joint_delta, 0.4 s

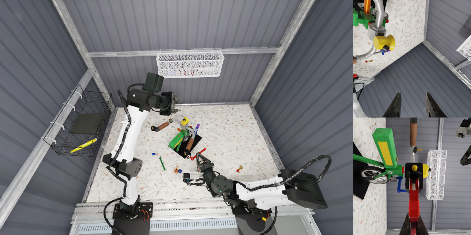R joints 79 75 21 55 59 -93, 200 -36 212, 94 34 2, -3 3 100, 7. L joints -24 111 145 -80 26 -104, 369 56 390, 39 -66 -65, 80 -12 59, 33. Camera -118 74 898, 64 -1 -77, -3 -100 -1

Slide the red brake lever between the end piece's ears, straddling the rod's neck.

R502515514502512502493 L500500500500500500501
